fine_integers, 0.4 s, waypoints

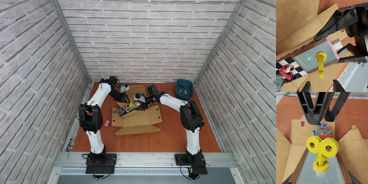R 358 70 138, -7 85 -53, 100 8 -1, 68. L 356 139 191, -4 -64 -77, -41 -69 59, 29. Camera -124 64 901, 63 -1 -78, 0 -100 1
35828,7045,13773,-15363,-16475,-8373,6797,35624,13916,19119,23954,-5321,1426,2856

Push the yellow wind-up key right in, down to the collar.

35907,7228,14631,-15046,-16481,-8681,5756,35595,13924,19113,23978,-5308,1402,2890
